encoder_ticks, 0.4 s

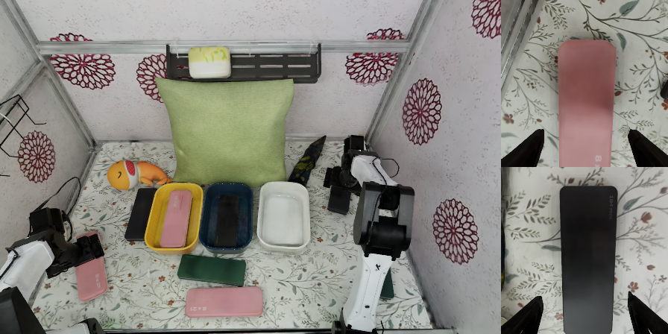R joints -10 122 93 -44 2 9, 471 -397 61, 31 -11 -95, -33 -94 0, 86. L joints 25 73 40 -37 -1 -2, 237 413 64, 29 14 -95, 43 -90 0, 86. Camera -108 -69 878, 64 -1 -77, -2 -100 0
1932,3431,3109,1553,2074,2150,86,2331,2873,2502,1632,2036,2027,86

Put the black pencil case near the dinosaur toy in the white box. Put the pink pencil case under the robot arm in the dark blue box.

1930,3442,3073,1601,2081,2152,86,2334,2901,2463,1700,2033,2037,86
